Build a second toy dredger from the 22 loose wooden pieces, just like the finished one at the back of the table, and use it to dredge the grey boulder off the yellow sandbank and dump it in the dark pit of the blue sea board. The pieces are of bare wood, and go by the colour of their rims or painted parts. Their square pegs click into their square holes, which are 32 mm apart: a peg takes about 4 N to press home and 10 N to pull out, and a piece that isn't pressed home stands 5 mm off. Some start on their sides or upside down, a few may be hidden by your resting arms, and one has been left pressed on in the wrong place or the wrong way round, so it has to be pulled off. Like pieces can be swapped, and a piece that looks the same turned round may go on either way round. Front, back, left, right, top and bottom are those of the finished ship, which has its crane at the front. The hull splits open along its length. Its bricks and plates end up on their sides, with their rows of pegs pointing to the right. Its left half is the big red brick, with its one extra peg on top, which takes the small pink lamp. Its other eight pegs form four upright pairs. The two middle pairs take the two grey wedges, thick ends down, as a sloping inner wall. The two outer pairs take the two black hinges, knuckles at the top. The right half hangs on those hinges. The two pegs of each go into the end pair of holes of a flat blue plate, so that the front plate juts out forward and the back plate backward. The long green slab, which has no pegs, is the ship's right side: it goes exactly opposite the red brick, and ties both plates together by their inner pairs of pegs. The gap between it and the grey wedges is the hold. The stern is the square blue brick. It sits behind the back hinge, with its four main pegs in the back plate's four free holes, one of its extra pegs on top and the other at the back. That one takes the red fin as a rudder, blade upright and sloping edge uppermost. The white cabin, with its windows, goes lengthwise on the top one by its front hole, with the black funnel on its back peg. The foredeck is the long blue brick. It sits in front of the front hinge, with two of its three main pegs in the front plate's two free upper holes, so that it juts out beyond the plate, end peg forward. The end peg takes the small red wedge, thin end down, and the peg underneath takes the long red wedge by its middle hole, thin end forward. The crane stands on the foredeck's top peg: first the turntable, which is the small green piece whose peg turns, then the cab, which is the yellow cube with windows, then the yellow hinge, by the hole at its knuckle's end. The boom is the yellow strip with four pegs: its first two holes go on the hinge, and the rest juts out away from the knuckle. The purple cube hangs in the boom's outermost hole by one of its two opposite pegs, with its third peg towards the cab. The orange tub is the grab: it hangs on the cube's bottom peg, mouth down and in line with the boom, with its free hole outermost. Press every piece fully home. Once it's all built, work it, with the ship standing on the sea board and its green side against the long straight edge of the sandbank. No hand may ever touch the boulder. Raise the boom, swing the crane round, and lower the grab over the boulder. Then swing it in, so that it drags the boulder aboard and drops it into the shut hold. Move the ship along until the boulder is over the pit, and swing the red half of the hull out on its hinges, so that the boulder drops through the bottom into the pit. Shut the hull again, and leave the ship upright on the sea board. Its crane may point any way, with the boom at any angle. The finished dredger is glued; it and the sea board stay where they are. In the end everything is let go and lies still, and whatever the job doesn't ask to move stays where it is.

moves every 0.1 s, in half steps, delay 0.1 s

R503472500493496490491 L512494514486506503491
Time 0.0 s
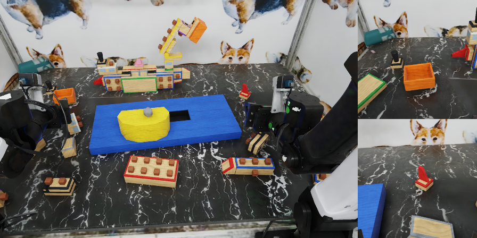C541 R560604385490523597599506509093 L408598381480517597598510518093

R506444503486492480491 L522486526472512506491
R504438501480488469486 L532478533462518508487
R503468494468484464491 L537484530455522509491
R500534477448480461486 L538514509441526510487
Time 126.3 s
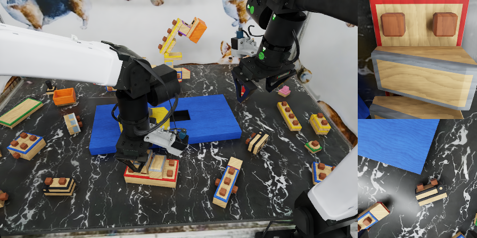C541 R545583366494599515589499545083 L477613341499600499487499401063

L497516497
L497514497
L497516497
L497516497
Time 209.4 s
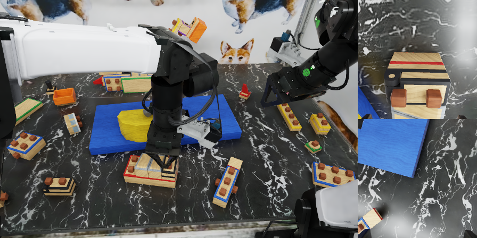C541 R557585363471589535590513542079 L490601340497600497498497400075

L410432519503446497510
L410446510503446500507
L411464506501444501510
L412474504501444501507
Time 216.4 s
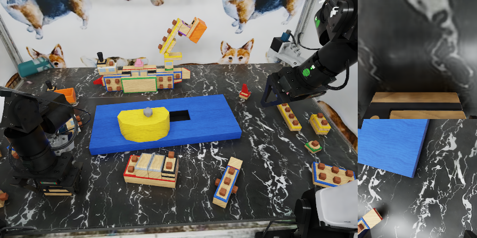C541 R557585363471589535590513542079 L428624326500600496600500497089

L499502507
L499502507
L499502507
L499502507
L499502507
L499502507
L499502507
L499502504
L499502504
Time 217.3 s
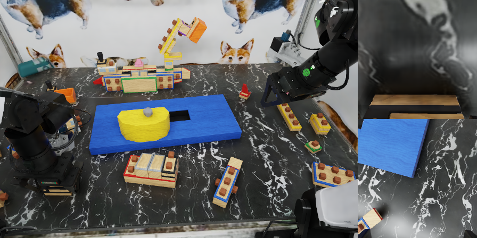C541 R557585363471589535590513542079 L428625327500600497600500497089

hold
hold
hold
hold
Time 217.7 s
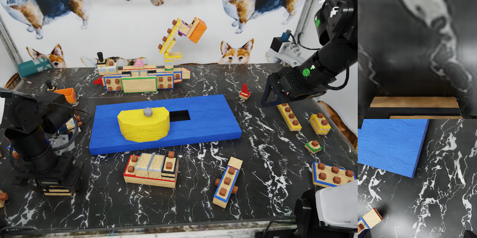C541 R557585363471589535590513542079 L428625327500600498600500497089

L497500500501500501460
L497500500501500501460
L497500500501500501460
L499498501501500501460
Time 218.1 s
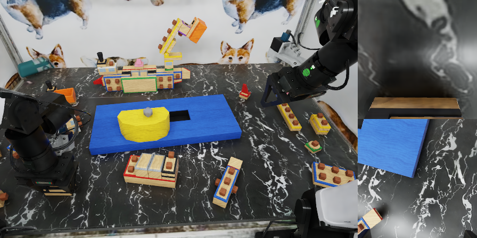C541 R557585363471589535590513542079 L428625327500600498600500497064

L499498501501500501460
L499498501501500501460
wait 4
L497486500
L499474501
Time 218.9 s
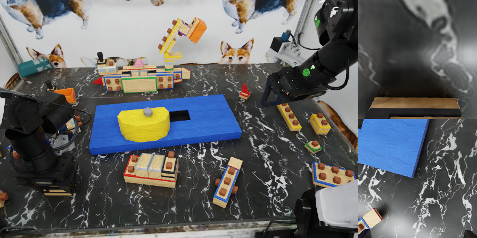C541 R557585363471589535590513542079 L428625327500600498600500498064

L500456500
L501440501
L511434508499516499490
L520436514497532500490
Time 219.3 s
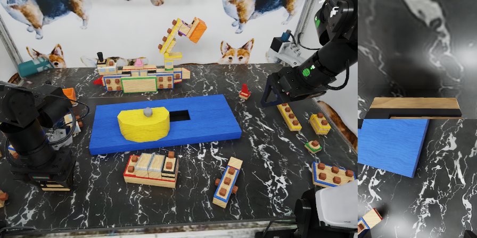C541 R557585363471589535590513542079 L428618329500600501600500497064

L529448514496546501490
L531460514493554502490
L530470512492558503490
L533472515494558503490
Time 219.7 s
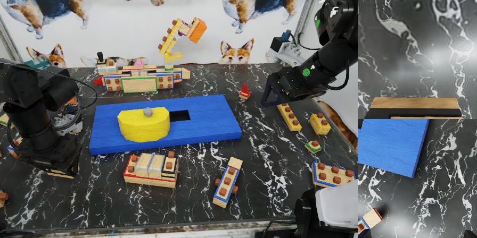C541 R557585363471589535590513542079 L434611332500600500596500472064

L537472516496560501490
L537472516496560501490
L539476518496560501490
L539478518496560501490
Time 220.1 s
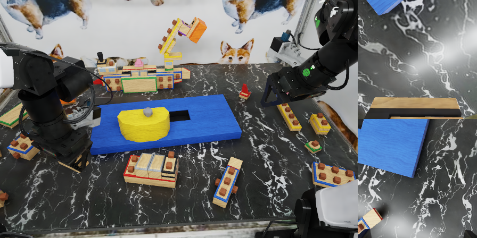C541 R557585363471589535590513542079 L441607336499600500585501447064

L541480515497560500490
L541482515497560500490
L543482513497562500490
L545484513496562501490
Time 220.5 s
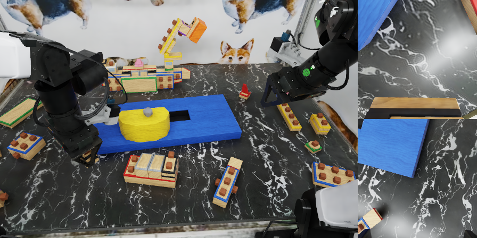C541 R557585363471589535590513542079 L447605338499600500566501425064

L547486512497562500490
L547488512497560500490
L547490509496560499490
L550492509494560500490
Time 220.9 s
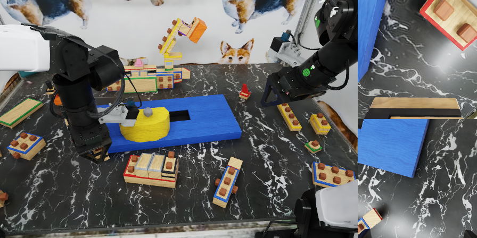C541 R557585363471589535590513542079 L454604340499600500546501411064

L550494506496562501490
L552496503497562500490
L548500502496558499490
L545500502496554499490
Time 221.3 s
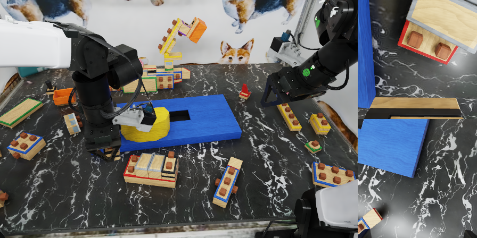C541 R557585363471589535590513542079 L462604341498600500516501401064

L537502502496544499490
L531504499496538499490
L527506501496530499490
L526506502497526500490
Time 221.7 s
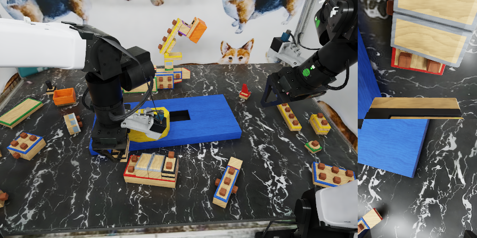C541 R557585363471589535590513542079 L466605341497600500501500400064

L526508502499524499490
L526506502497524497490
L527506504499524496490
L524506507499518496490
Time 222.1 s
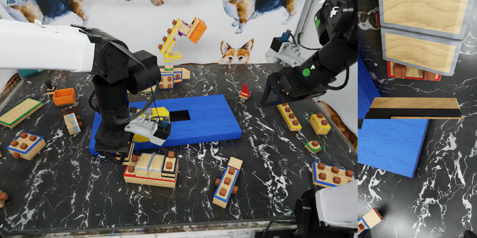C541 R557585363471589535590513542079 L468606341496600500491499400064

L520504505499514496490
L517500505499510496490
L514498505499508496490
L514498505499506496490
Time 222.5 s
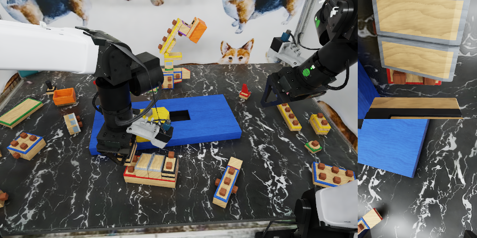C541 R557585363471589535590513542079 L469607341496600500488499401064

L514498505499506496490
L514498505499506496490
L514498505499506496490
L514498505499504496490
L514498505499504496490
L511500503
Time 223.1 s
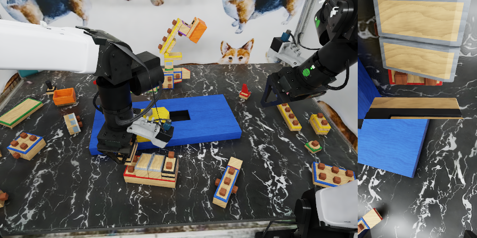C541 R557585363471589535590513542079 L469606341497600500488500401064

L508500500
L508500500
L508500500
L508500500
L508500500
L508500500
L508500500
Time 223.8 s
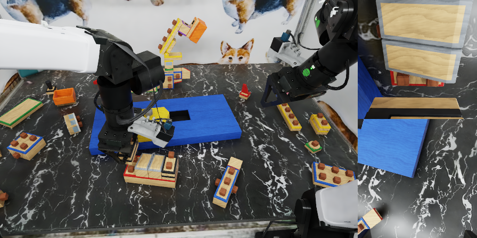C541 R557585363471589535590513542079 L470606342497600500487500401064

L506500497
L504500499
hold
hold
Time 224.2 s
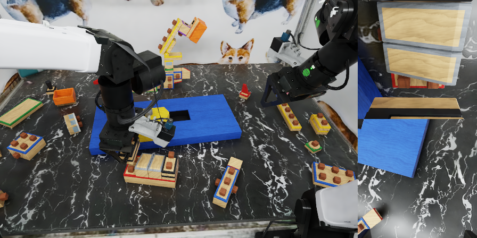C541 R557585363471589535590513542079 L470607342498600500486500401064

L494506497
L487512499
L487522499
L489528495
L490526496
L493522499
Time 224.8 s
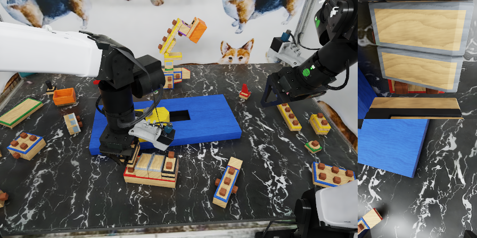C541 R557585363471589535590513542079 L470609341498600500485499401064

L497518497
L501516496
L500520494
L498526493
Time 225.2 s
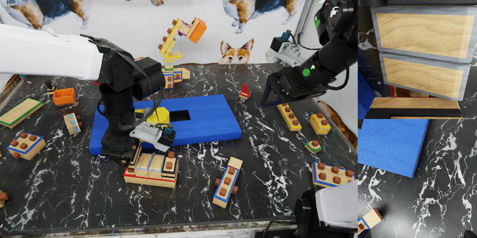C541 R557585363471589535590513542079 L471611342499600501485500401064

L497524494
L496518493
L496512493
L496512493
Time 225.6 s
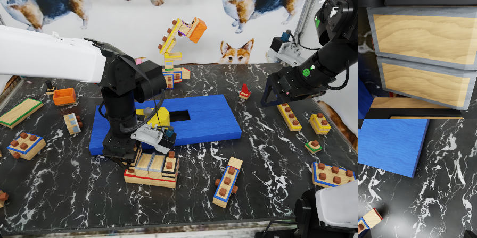C541 R557585363471589535590513542079 L471612342498600500485500401064

L496512493
L496512493
L496512493
L496512493
L496508493
L496504493
L497502494
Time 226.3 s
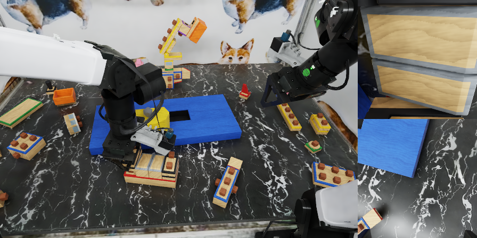C541 R557585363471589535590513542079 L471614342499600500485500401064

L496500496
L497500497
L497500497
L496500496
L496500496
L496500496
L496500496
L496500496
L497500497
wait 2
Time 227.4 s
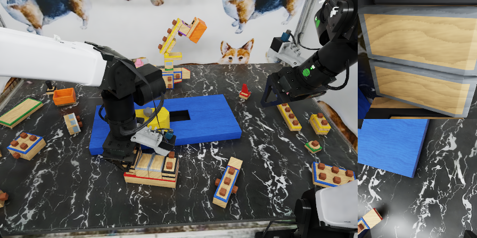C541 R557585363471589535590513542079 L470614341498600499486499401064

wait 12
L500502500
L500504500
L500506500
L500508500
L501506501
L503504503
L503506503
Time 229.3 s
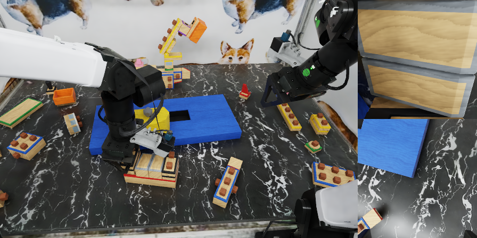C541 R557585363471589535590513542079 L470614341497600498486498401064

L503508503
L503512503
L503514503
L503514503
L503514503
L503514503
L503514503
L503514503
L503514503
L503514503
L503514503
L504500504
L504486504
L504486504
L504486504
L506490506
L507494507
L506496506
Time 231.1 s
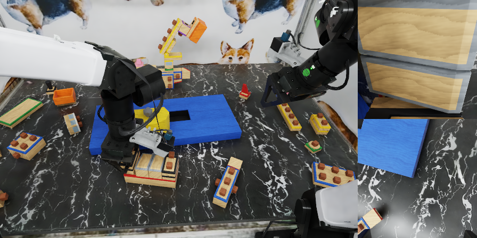C541 R557585363471589535590513542079 L470614341497600498486498401064

L506496506
L506496506
L506496506
L506496506
L506496506
L506496506
L506496506
L506496506
L504498504
L504498504
hold
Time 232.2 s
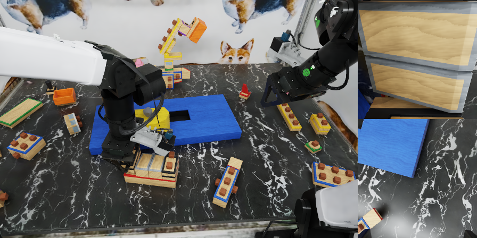C541 R557585363471589535590513542079 L470613341498600499486498401064

hold
hold
hold
hold
L501502501
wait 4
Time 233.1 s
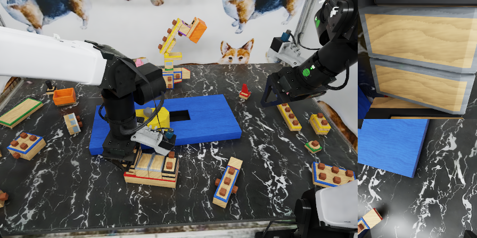C541 R557585363471589535590513542079 L471613341498600499486499401064

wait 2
L499506499
L499510499
L499512499
L499512499
L499512499
L499512499
L499514499
L497514497
L497514497
L497514497
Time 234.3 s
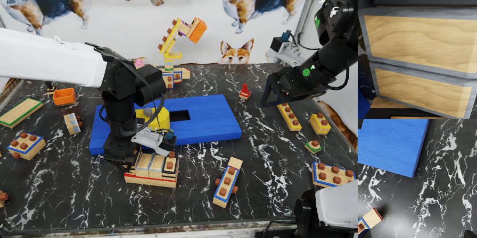C541 R557585363471589535590513542079 L471614342499600500486500401064

L497514497
L497514497
L496514496
L496514496
L496514496
L496514496
L496514496
L496514496
L496500496
L496486496
L497486497
L497486497
L497488497
L497488497
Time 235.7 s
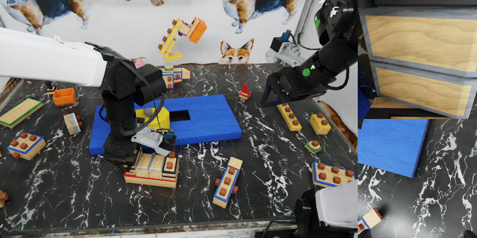C541 R557585363471589535590513542079 L471614342499600500486500401064

L497488497
L497490497
L497490497
L497490497
L497490497
L497490497
L497492497
L497494497
L497496497
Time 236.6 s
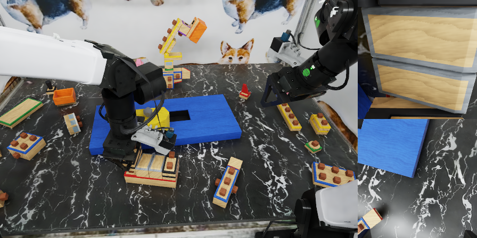C541 R557585363471589535590513542079 L471613341498600499486499401064

hold
hold
hold
hold
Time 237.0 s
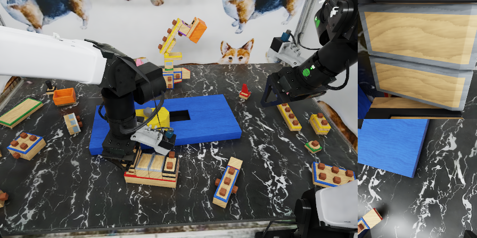C541 R557585363471589535590513542079 L470613341498600499486499401064

L500496500
L500494500
L500500500
L500508500
L500510500
L500510500
L500510500
L500510500
L500510500
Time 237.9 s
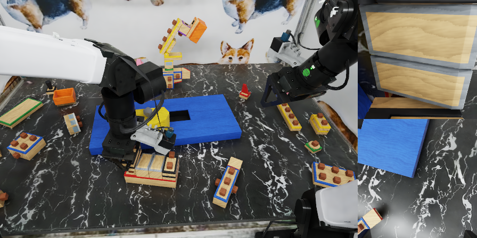C541 R557585363471589535590513542079 L471612341498600499486499401064

L499510499
L499508499
L500504500
hold
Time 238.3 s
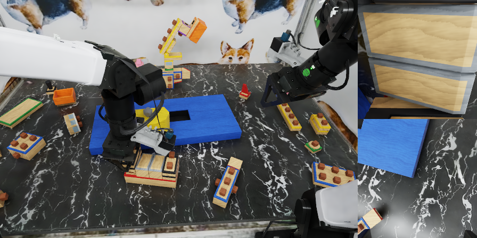C541 R557585363471589535590513542079 L470613341498600499486499401064

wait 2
L499506499
L499508499
L499510499
L499508499
L499506499
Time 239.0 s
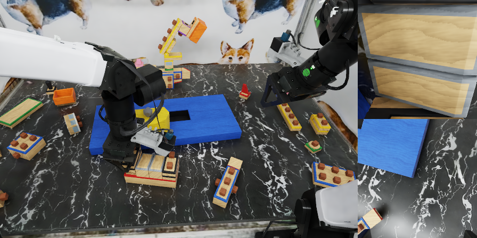C541 R557585363471589535590513542079 L470614341498600500486499401064

L499506499
L499508499
L499510499
L499510499
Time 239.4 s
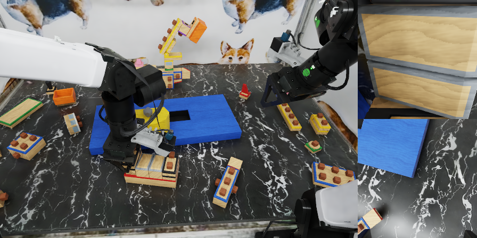C541 R557585363471589535590513542079 L470614341499600500486499401064

L499514499
L499514499
L499514499
L499514499
L500510500
L499506501
hold
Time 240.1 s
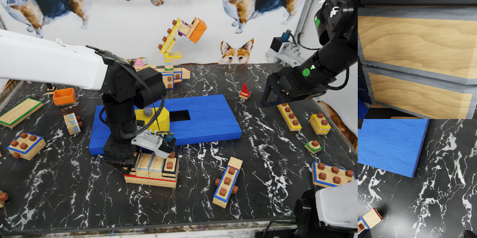C541 R557585363471589535590513542079 L471616341499600499486499401064

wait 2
L493514496496500504490
L489524492494500509490
L484532488493500510490
L483534486492500511490
L480538483490500513490
L477540481489500514490
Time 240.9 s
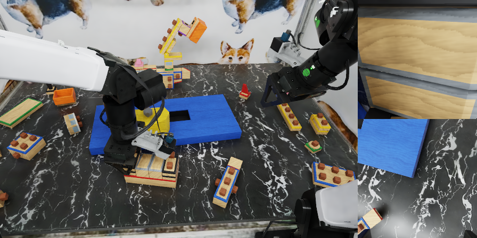C541 R557585363471589535590513542079 L471617341498600499486499401064

L474538481489500514490
L471542478488500516490
L468546475486500517490
L467550474485500519490
L467550474485500519490
L467550474485500519490
L467550474485500519490
L467550474485500519490
L467550474485500519490
L467550474485500519490
L467550474485500519490
L467550474485500519490
L467550474485500519490
L467550474485500519490
L471542478488500516490
L478532482490500513490
L483524486493500510490
L489516492494500506490
L493508496497500503490
L500500500500500500490
L500500500500500500520
L499502499499500501520
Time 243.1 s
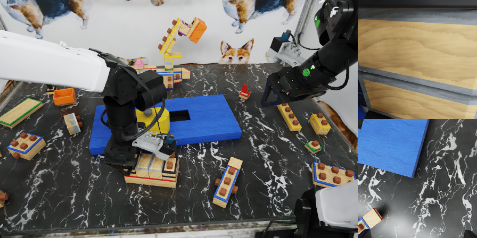C541 R557585363471589535590513542079 L471617341498600499486499401073

L499502499499500501519
hold
hold
hold
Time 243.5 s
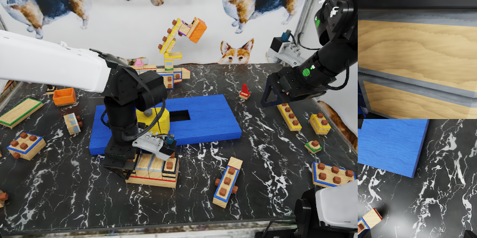C541 R557585363471589535590513542079 L471617341498600499486499401083

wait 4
L499482499
L499466499
L500450500
L503440503
L500436500
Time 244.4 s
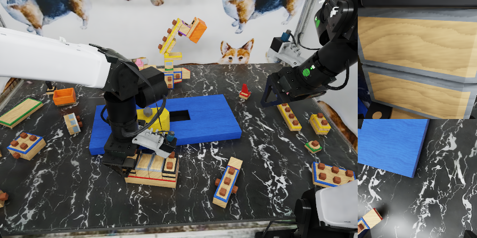C541 R557585363471589535590513542079 L471612341497600498486498401083

L496434499
L488410516501496499486
L479386533501492499486
L454382556503486497478
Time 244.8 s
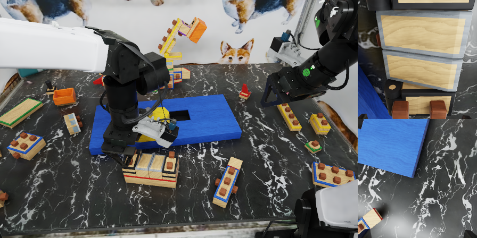C541 R557585363471589535590513542079 L472599346499600500489500401066

L423402568499480501485
L406440554493482507477
L410464544490486507485
L419474535492490506492
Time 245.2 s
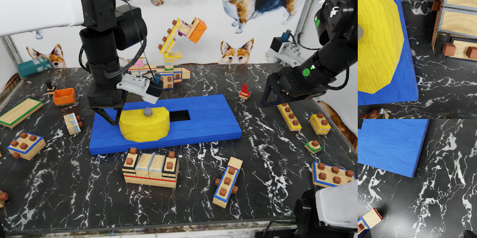C541 R557585363471589535590513542079 L459589357499600500503500400041

L421476535496490504485
L420476537499488501485
L420478537499488501492
L445484525
